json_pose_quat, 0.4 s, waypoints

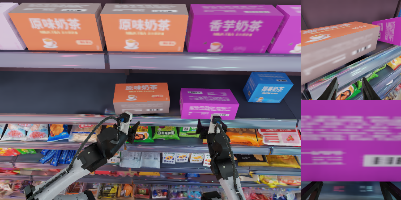R 300 -296 290, 100 -5 -4, -5 -100 2, 93. L 268 67 327, 86 -49 -12, -50 -87 -5, 40. Camera -230 -9 1006, 68 0 -73, 0 -100 0
{"right": {"position": [0.300, -0.296, 0.290], "rotation": [0.025, 0.722, -0.009, 0.692], "gripper": 0.093}, "left": {"position": [0.268, 0.067, 0.327], "rotation": [0.153, 0.719, -0.210, 0.645], "gripper": 0.040}}

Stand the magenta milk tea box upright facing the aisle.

{"right": {"position": [0.339, -0.297, 0.350], "rotation": [0.022, 0.718, -0.018, 0.695]}}
